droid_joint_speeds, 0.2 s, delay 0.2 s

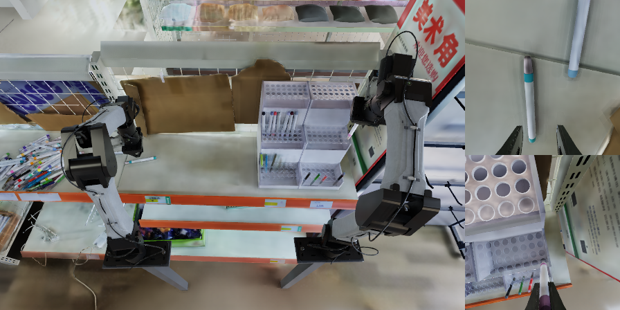R joints -14 81 97 -78 0 0, 303 -386 303, 47 -12 -88, -24 -97 1, 9. L joints 6 113 81 -55 -5 -94, 374 364 55, 6 10 -99, 98 17 8, 34. Camera -195 -2 888, 54 0 -84, -2 -100 -1

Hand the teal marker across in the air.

[0.00, -0.05, -0.18, 0.13, 0.00, 0.00, 1.00, 0.01, 0.08, -0.06, 0.14, 0.00, 0.00, 0.62]
